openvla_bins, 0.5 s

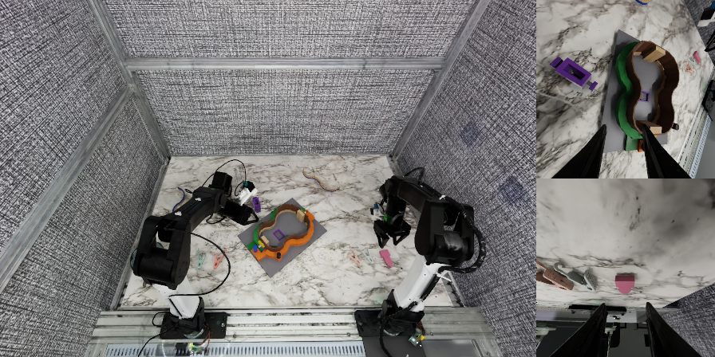R 436 235 868, 7 89 46, 98 -14 12, 49. L -62 145 897, 63 38 68, 66 20 -72, 45. Camera 880, 0 -64 -77

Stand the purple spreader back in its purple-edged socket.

128 128 128 128 128 128 140 134 109 146 103 64 112 128
